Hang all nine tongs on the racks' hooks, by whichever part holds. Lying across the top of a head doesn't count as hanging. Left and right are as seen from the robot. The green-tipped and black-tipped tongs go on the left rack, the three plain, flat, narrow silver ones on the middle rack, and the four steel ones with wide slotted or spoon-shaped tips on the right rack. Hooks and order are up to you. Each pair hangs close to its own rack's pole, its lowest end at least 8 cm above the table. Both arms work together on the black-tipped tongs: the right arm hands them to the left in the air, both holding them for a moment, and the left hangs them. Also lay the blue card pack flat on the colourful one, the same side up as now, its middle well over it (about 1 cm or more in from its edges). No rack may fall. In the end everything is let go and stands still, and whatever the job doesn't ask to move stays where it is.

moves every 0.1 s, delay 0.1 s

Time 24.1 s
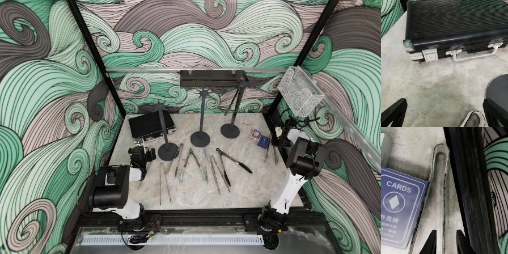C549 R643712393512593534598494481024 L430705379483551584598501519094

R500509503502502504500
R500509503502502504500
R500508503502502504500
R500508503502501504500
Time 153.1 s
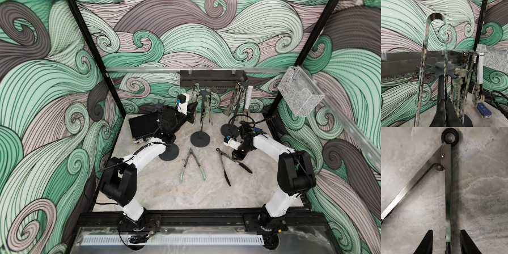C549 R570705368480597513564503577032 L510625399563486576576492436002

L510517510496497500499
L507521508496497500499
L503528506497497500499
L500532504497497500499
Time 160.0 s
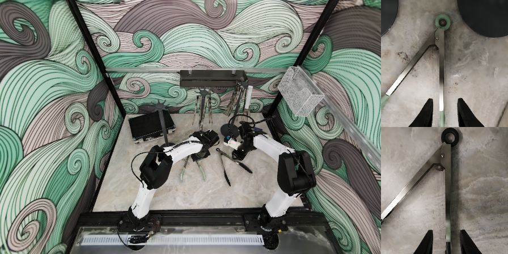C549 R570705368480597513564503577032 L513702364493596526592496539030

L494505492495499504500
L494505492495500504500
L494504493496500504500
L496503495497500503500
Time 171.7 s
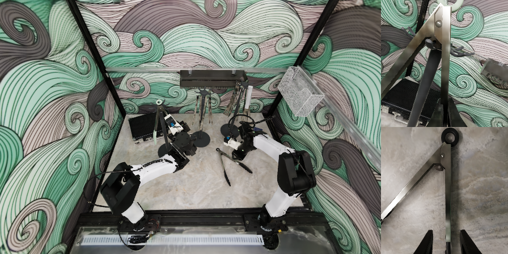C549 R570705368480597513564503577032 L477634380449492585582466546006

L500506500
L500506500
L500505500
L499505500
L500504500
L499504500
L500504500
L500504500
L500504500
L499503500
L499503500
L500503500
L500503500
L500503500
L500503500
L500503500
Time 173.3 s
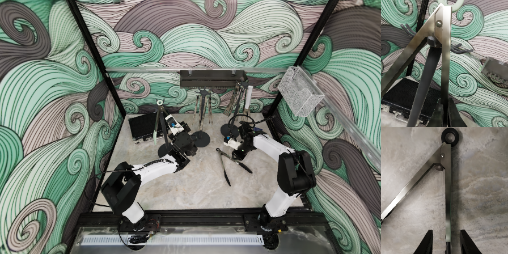C549 R570705368480597513564503577032 L478634380449492585582467546006

L500503500
L500502500
R497514504 L500502500499500501524
R495525507500501500500 L500502500499500500524
R495527507 L500500500500500500518
R497529505 L504491496503502498500
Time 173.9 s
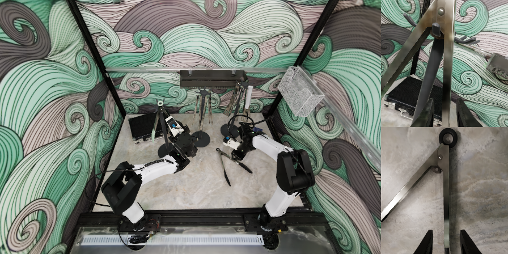C549 R570708369480597513564503577032 L477638379447494584582470550028

R497524505 L506489492504502498500
R497523504 L506490490503502498500
R497517503 L504491491503502498500
R497511502 L503491491503501499500
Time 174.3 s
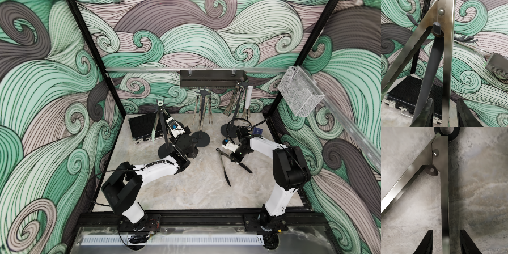C549 R570715369480597512565503576032 L478638378447494584582470549029

R498506502 L503490490503501498500
R498505501 L504489489503501498500
R499505499 L505490489503501498500
R499505499 L503490489
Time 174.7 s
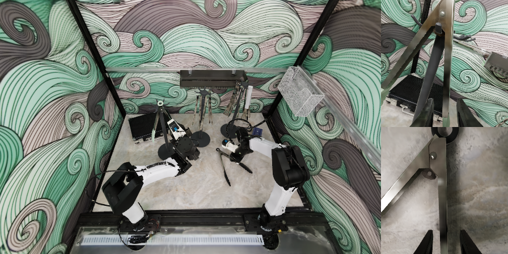C549 R569716370480597514565502576032 L480638375447494584582469549029

R499505498 L504491490
R500504499 L504492491
R500502499 L503492494
L501492496
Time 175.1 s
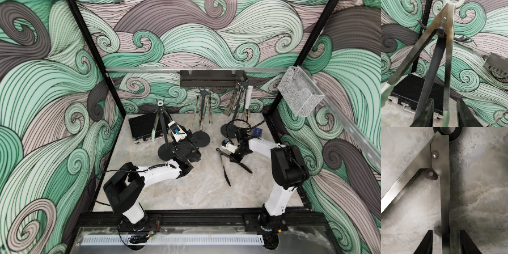C549 R569717370480597513565503576032 L481637372446494584581468549029

L500492498
L501493498
L501493499
L502493499
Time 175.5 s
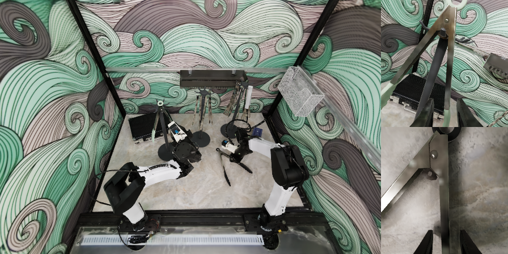C549 R569717370481597513565503576032 L480637372446494584581468550029

L502494500
L502495500
L502495500
L502496500
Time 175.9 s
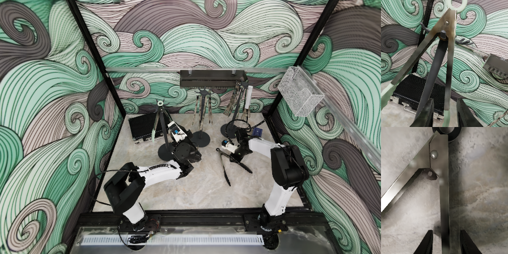C549 R569717370481597513565503576032 L480636371446494584581468549029

L502496501
L501497501
L501497501
L500498500
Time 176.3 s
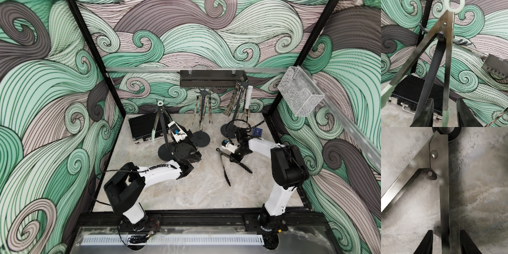C549 R569717370481597513565503576032 L481636371447493585581468548029

hold
hold
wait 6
R500500500500500500468 L504502495502508499505
R500500500500501500468 L509505490503516499505
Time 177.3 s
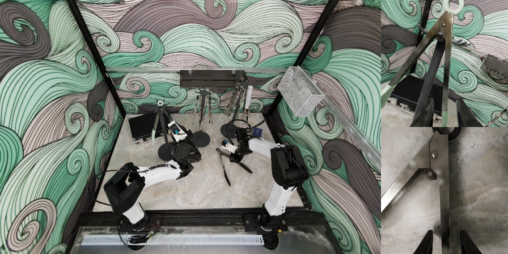C549 R569717370481597513565503576022 L481636371448492585582467547030

R500485500500501500489 L512510486503523499500
R501468499500501500494 L515514487503526499500
R500468500501501500494 L514515494501520500500
R493456502506498506494 L514516497500519500500
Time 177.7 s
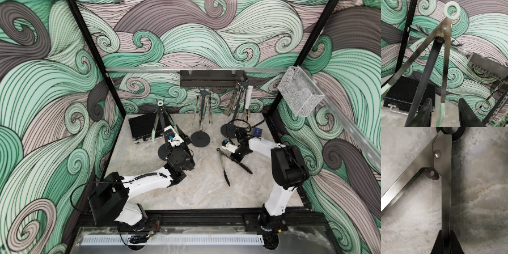C549 R570715369481598511565504576007 L482635367465489593588463529033

R486450502510496512494 L514515496500519500500
R482449502510495514494 L511515494500518500500
R476448500511494517494 L510512493500519499500
R472450497512493519494 L510511493499520498500
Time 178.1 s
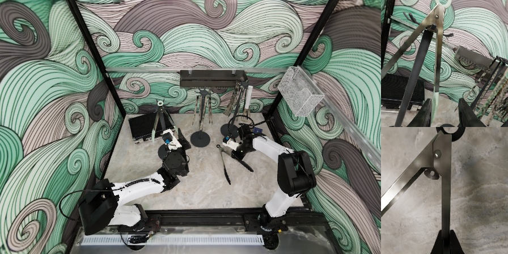C549 R567705368475595516564504577007 L485638365483488598592462512033

R473453496511493519494 L510511494499519499500
R469453492512491520494 L511511493499520499500
R466455491513490521494 L511513494499521499500
R468461491512491519494 L510513494498518500500
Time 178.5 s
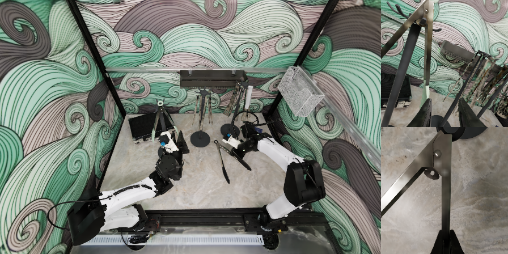C549 R561694366460589522559506580007 L487638362502487599591460492033

R466459491514491521494 L511511492498520499500
R465456492515491523494 L512510490498522498500
R470461494513493520494 L510511492498518499500
R468457495515493522494 L512511490498520499500
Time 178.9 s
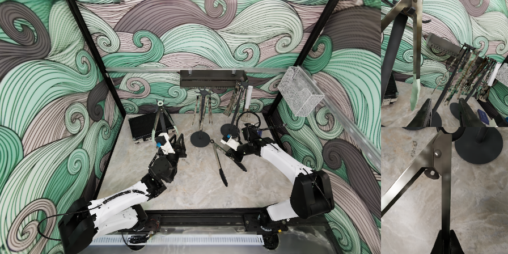C549 R553687362445580526552508585007 L489639359521487597587457475033

R465455493516492524494 L514511489498523499500
R471461495513493520494 L511512491498518499500
R469455494515492522494 L512509488499520498500
R467452494517492524494 L515509485498523498500
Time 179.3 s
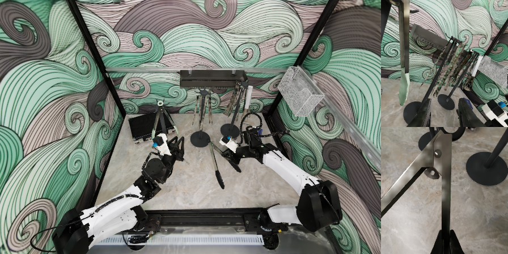C549 R545681358432568529546508589007 L491639356539486591580456459033

R464449489518490527494 L513509483498526497500
R463442488520489529494 L514506479499528497500
R464437490521489530494 L516507477499530497500
R466436488522489530494 L517507475498530497500
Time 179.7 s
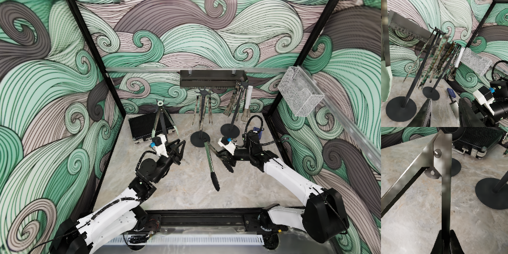C549 R536674354419550530538507592007 L493640351559485579567453442033

R468433487522489530494 L517505473498531496500
R471431486523490531494 L515501472499531496500
R473428485524490531494 L513497471500531495500
R476427483524490531495 L511493470501531494500
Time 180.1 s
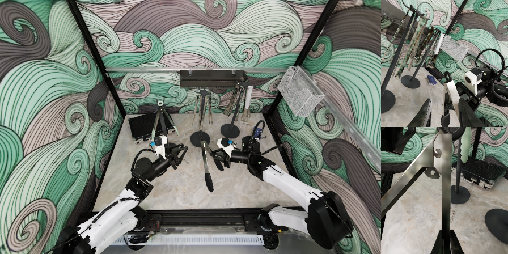C549 R526665350407526527529503596007 L497642345578486560546449427033

R479425481525490531495 L510491468502531494500
R483428481524490530495 L508490467502530495500
R490443485519493523495 L505491474503522496500
R495447485518494522495 L503489475503520496500
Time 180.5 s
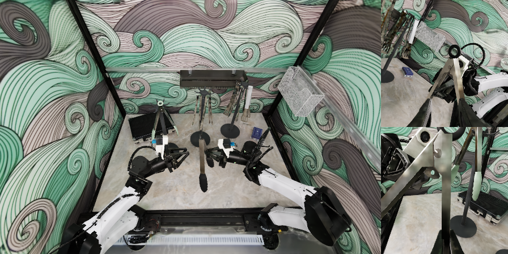C549 R518651346402499520520494598007 L500640337592483536522446419033

R498450484517495521495 L502488477503518496500
R498454484516495520495 L501489480502517496500
R500461487513496516495 L500490485502512497500
R503468491511498512495 L500489487503510497500
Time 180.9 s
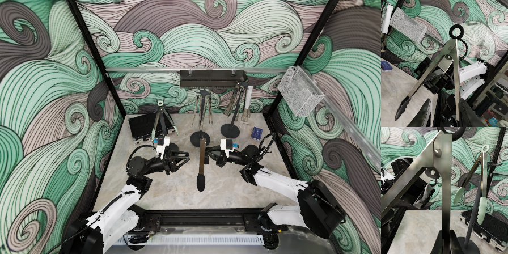C549 R515643342402483513515487598007 L501638330597481517504445416033

R505474494509500509495 L499488489503508497500
R504480495507500506495 L499488491503507497500
R504483496506500505495 L499488493503506497500
R503485497505500505495 L499487493503505496500
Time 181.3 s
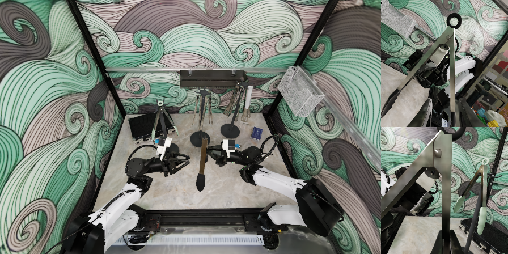C549 R515639341403477511515483597007 L502637326598480507494445417033

R503485497505500505495 L499486494503505496500
R503487498504500504495 L499485494504505496500
R502491499503501503495 L499487497504503497500
R501493500 L499488499504501497500
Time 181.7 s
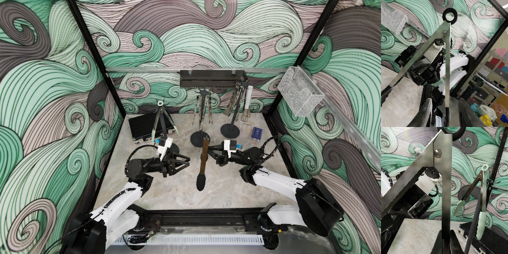C549 R515637340404474510515481597007 L502635323598479499488445417033

R501495501 L499490501503499497500
R501497501 L499492503503498497500
R500497501 L499492504503498497500
R500497501 L499492504503498497500
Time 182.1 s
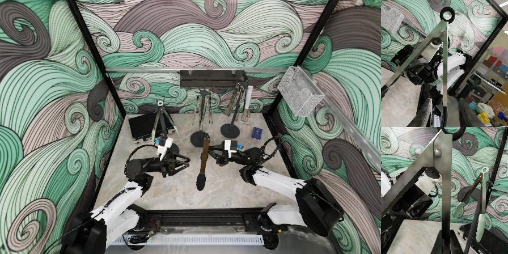C549 R515636340404473509515480597007 L502635322598479497486446417033

R500497501 L499493504502498497500
R500497501 L499495504501498498500
R500498500 L499497504
R500498500 L499498504
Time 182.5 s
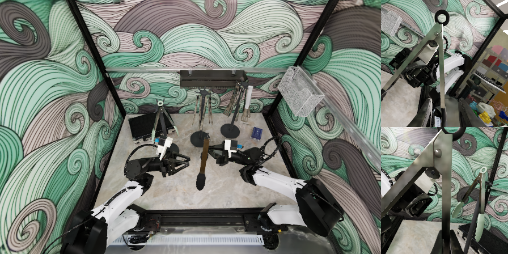C549 R515636341404473510516480597007 L502633322597477497485448416033

L500499504
L500500503
hold
hold
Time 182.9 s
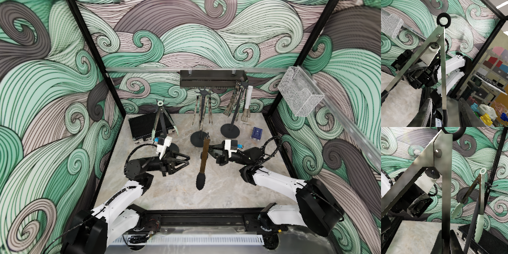C549 R516635341404472510516480597007 L502633323597476498486448416033

hold
hold
L513499499500501503500
L523498498500501505500
L523498498500501505500
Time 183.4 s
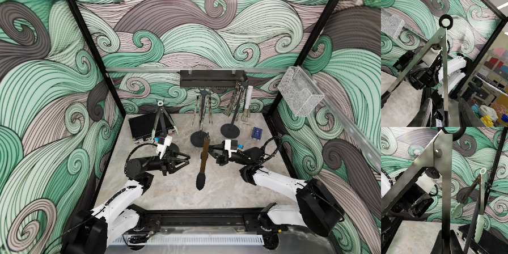C549 R516635341404473510516480597007 L503632324597477498486448416033

L521504499499499504500
L519510501498498504500
L519509500499498503500
L517506499
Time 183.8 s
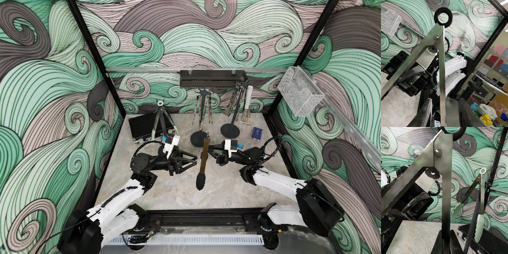C549 R515635341404473510516480597007 L510631322598480497487447416033

L514504501
L512504500
L511503499
L510502497
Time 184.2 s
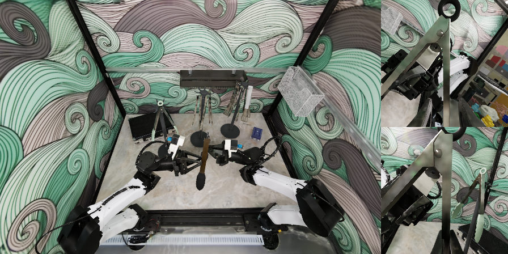C549 R515635341404473510516480597007 L514632323598481499488446417033

L509501497
L508501497
L506501497
L504501497
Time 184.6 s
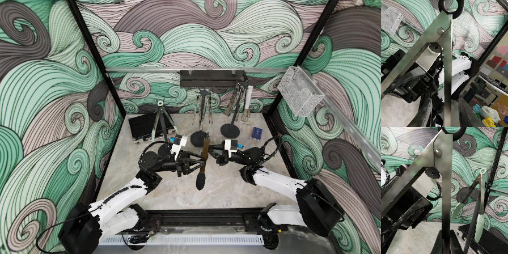C549 R515635341404473510516480597007 L516632322598481499489446417033

L503501497501501501466
L502501497501501500466
L502501496502502500487
L502501496502502500489
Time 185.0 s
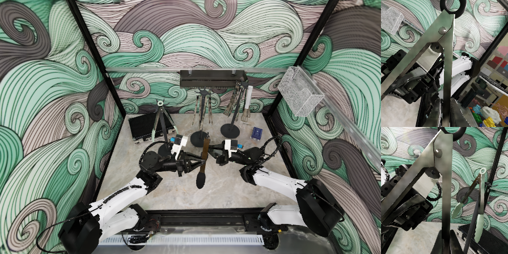C549 R516635341404473510516480597007 L517632323598481500489446417011

L502501496502502500489
L502501496501501500489
L501501496
L501501497
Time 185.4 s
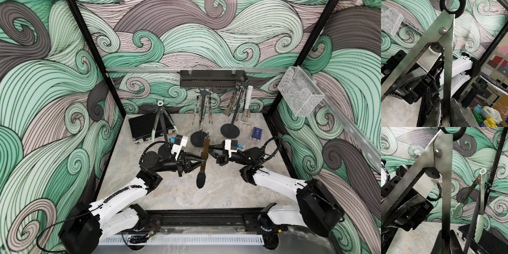C549 R516635340404473510516480597007 L517632323598481500489447416011

L501501497
L501501497
L501501497
L501501497
L501501497
L501501497
R499501501499500499525 L501501497
R499501501499500499525 L500501497
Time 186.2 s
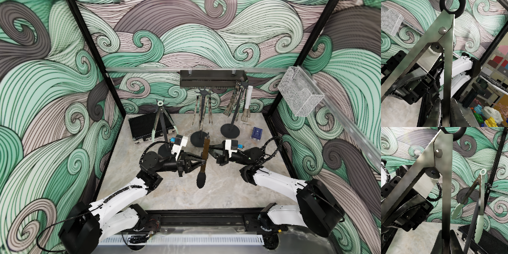C549 R516635340404472510516479596010 L517632323598480500489447416011

R499502500499499499518 L500501498
R500504500 L498500500
R500505500 L498499500
R500504500 L498499500
R508505498 L498499499
R515505497 L499499499
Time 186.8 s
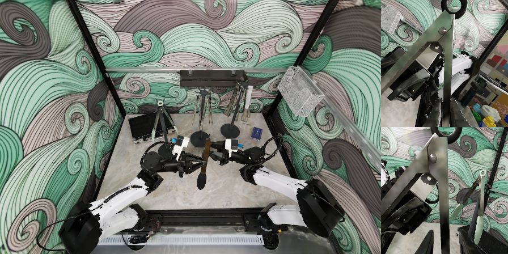C549 R516634340404472510516479596030 L518633322598481499489447416011

R527505494 L491499500
R535506492 L483498502
R533506491 L470495505501497500490
R528505489 L463493506501494501490
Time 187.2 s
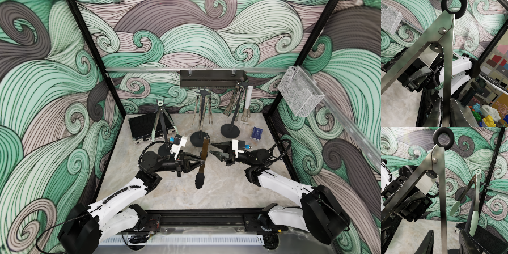C549 R524635340404473512518479596030 L514632323598481500489447416011

R523505489499497500500 L459492506501493501490
R516505491499497500500 L472498503499496502490
R509503492 L473503505496494503490
R503503494 L471504507495492504490
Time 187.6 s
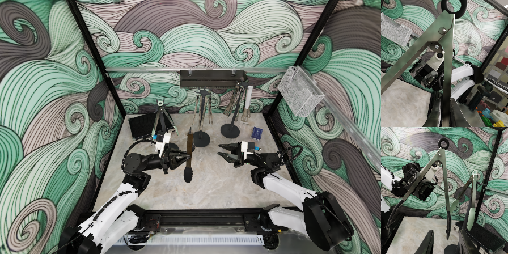C549 R531635338404473511517478596030 L502626325597479508497452412011

R502505497 L462500510495488503490
R502505498 L472501507496492502490
R502505499 L474500507495492503490
R502505500 L471498508495491504490
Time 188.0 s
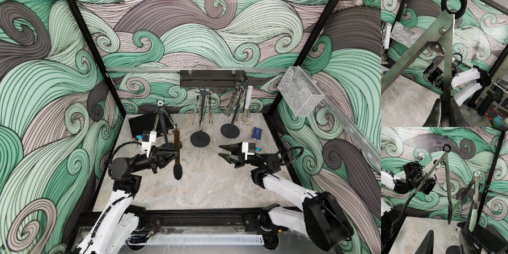C549 R531635337404473509515478596030 L491624327596480520509454412011

R501503500 L463493511495487504490
L473492507496491503490
L476487504497493504490
L473484506498492505490
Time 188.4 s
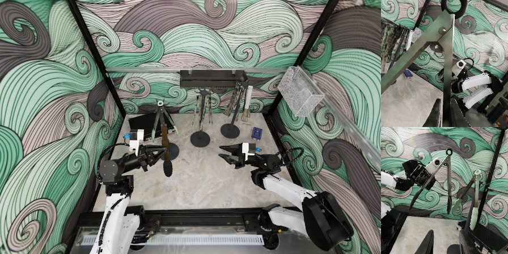C549 R531636337404473509515479597030 L480623330593485534523452415011

L465481512498488505490
L475486509498492503490
L476489510499493504490
L473488513500492505490
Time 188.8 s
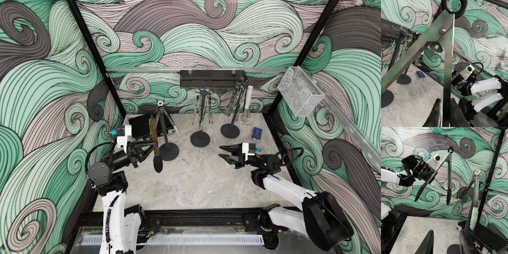C549 R531636337404473509515479597030 L470618334589490545536453420011

L465485518502488506490
L475487513502491504490
L481495517503495503490
L483500525504498502490
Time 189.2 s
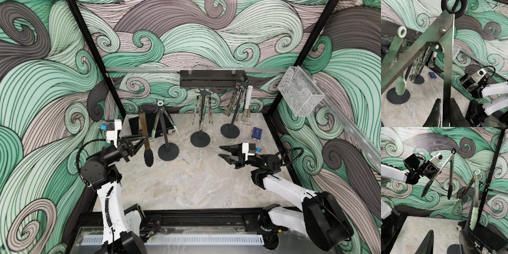C549 R531636337404473509515479597030 L461616339584495554546455424011

L479502535505498502490
L481502530504498500490
L487505530505499500490
L492505530508500500490
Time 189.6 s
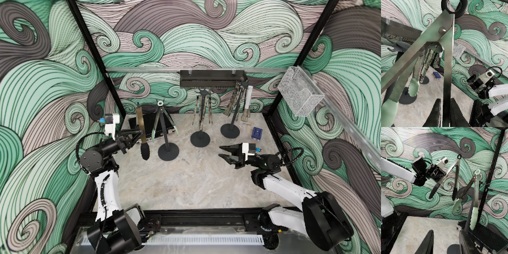C549 R531636337404473509515479597030 L455619349584496554547455424011

L494505535509501500490
L494504532508500499490
L495501529508499498490
L497498524509498499490
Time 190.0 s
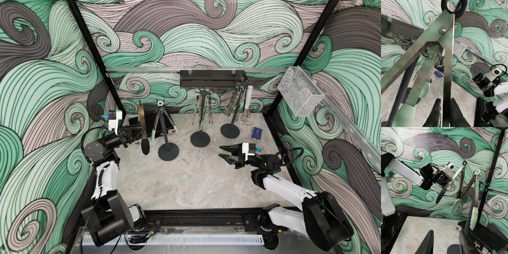C549 R531636337404473509515479597030 L453624358586495550544456421011

L497497523509498498490
L497498522507497497490
L496497520506497497490
L497495517505497497490
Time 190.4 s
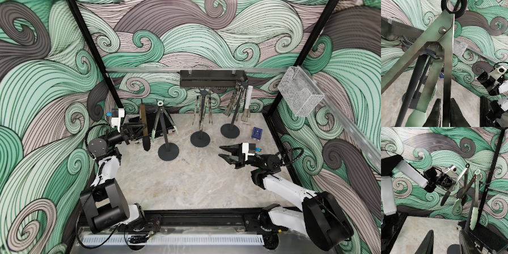C549 R531636337404473509515479597030 L453626364587494548542460419011

L497494516505496497490
L497495516504496497490
L497497517503497496490
L496498518502497496490
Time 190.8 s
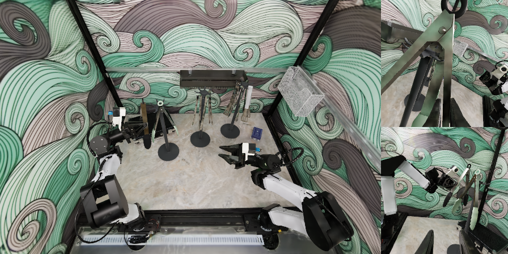C549 R531636337404473509515479597030 L453627366588493547542463417011

L495498516501496496490
L496495511502496496490
L497493509502496496490
L497493508502496496490
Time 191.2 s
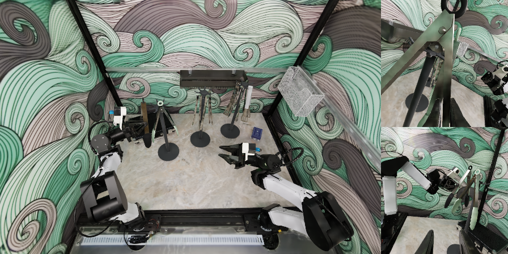C549 R531636337404473509515480597030 L453628368588493547542463417011

L497493509501496496490
L497493509501496496490
L497495508501497497490
L497497506500498497490
